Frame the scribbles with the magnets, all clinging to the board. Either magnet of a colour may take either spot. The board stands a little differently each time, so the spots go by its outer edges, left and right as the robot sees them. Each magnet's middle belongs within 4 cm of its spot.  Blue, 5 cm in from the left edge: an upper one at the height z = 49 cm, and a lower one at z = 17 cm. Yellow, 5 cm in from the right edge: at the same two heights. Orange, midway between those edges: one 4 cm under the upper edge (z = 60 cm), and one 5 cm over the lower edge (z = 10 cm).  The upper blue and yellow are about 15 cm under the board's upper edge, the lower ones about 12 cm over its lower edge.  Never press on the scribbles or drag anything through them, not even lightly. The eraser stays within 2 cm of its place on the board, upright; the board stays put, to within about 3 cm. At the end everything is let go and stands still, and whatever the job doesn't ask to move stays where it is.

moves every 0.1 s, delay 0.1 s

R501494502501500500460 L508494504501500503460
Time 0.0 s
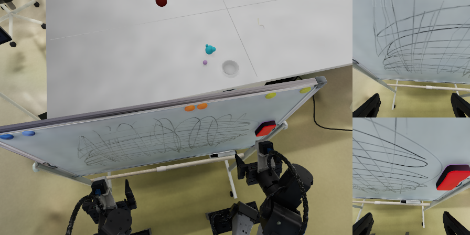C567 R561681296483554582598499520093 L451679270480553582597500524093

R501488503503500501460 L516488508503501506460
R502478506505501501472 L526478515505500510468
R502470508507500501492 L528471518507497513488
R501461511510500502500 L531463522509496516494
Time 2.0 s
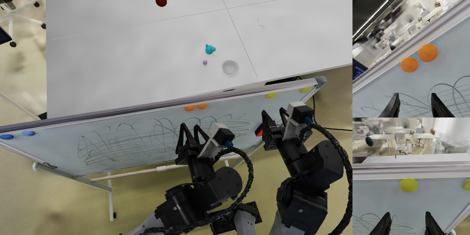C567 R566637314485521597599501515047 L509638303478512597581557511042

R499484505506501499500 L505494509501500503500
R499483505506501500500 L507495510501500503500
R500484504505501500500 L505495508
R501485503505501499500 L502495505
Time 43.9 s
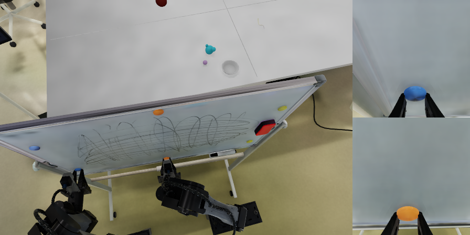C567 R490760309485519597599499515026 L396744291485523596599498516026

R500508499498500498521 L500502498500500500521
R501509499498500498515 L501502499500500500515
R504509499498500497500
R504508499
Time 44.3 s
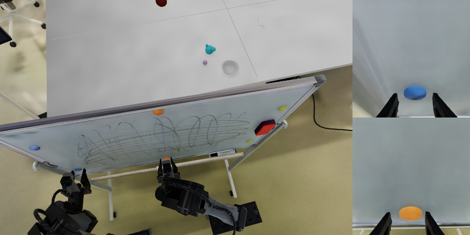C567 R489760309484520597599499516046 L396744291485523596599498516046

R504508500
R505507493 L502501491
R507506486 L503501485
R509504474 L507500474499501500500
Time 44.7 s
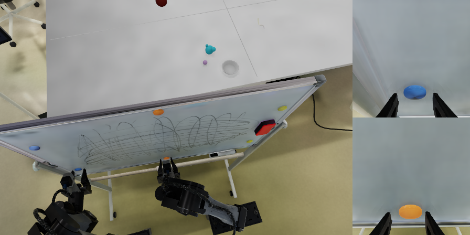C567 R490761307484522596599499517046 L396745289484524596598496518046

R511501466499501498500 L508496468498501501500
R512495462498502499500 L510491465498503502500
R512487466499504501500 L512489467498504502500
R513486472499506501500 L515494471497506500500
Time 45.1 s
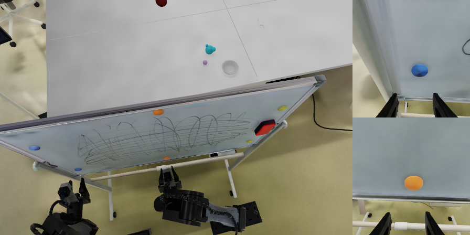C567 R489761296481525595598499520046 L395742279479524595598499521046

R516492481500506499500 L517501480496506498500
R518495485500506496505 L518503484496506496505
R516494488501505497505 L518504486497506495505
R512490488502504498500 L516502486498505495500
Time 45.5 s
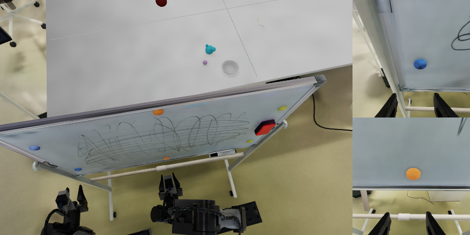C567 R492760290483528594598499518050 L397740272480526595598501520051

R510489490502503499500 L514502489498505496500
R509489491503503499500 L513501491499504497500
R508489492503503499500 L511499492499504498500
R507488492503502499500 L509496492500504499500
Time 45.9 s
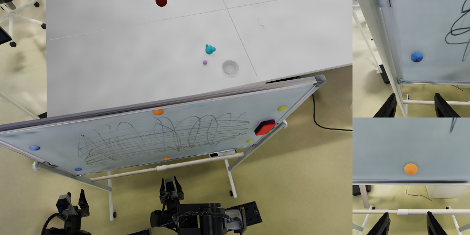C567 R493760286484530594599499517050 L399740269482529594598498519051

R507487492503502499500 L508495492500504499500
R507487495504502499500 L507495495500504499500
R505488498504502500500 L507496498501504499500
R505489500505502500500 L507497499501504499500
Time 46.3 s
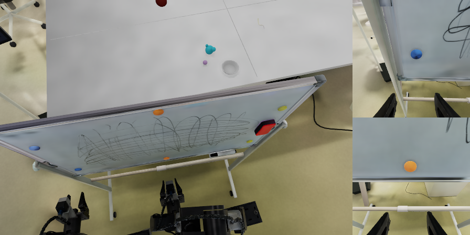C567 R494759284485532594599498516050 L400740267483530594598498519051

R503489500505501500500 L505496500502503500500
R502488500505501500500 L503495500502502500500
R501488500505501500500 L503494500502502501500
R501490500504500500500 L502495500
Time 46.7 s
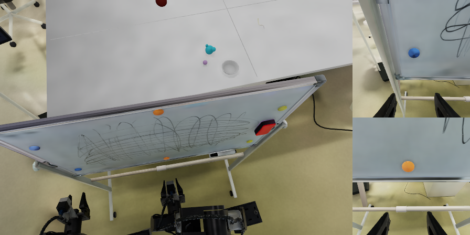C567 R494758284486530594599497515050 L401740267484530594598497518051

R500493500 L501496500
R501497500 L501498501
hold
hold
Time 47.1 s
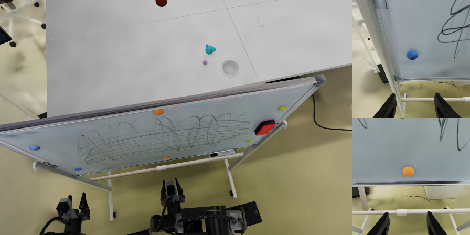C567 R494756284486527595599498515050 L401739267485529595599497516051

hold
hold
hold
hold
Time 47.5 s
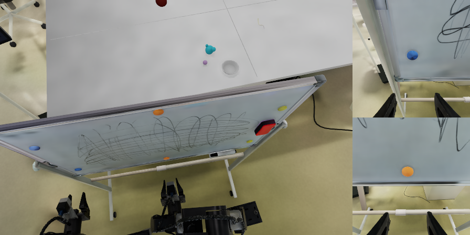C567 R495756284486527595599497515050 L401739267485529595599498516051

hold
hold
hold
hold
hold
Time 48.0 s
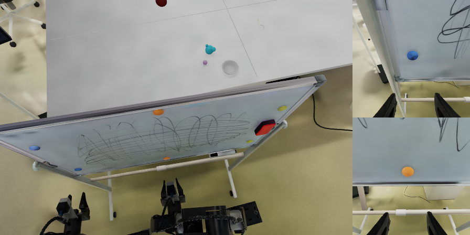C567 R494756284486527595599497515050 L401739267485529595599498516051

hold
hold
hold
hold
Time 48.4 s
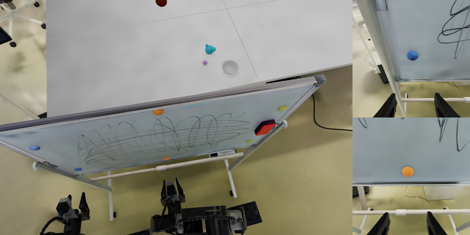C567 R495756284486527595599497515050 L401739267485529595599498516051

hold
hold
hold
hold
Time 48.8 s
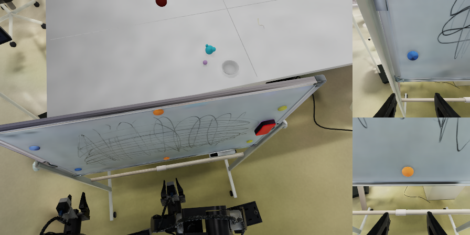C567 R495756284486527595599497515050 L401739267485529595599498516051

done
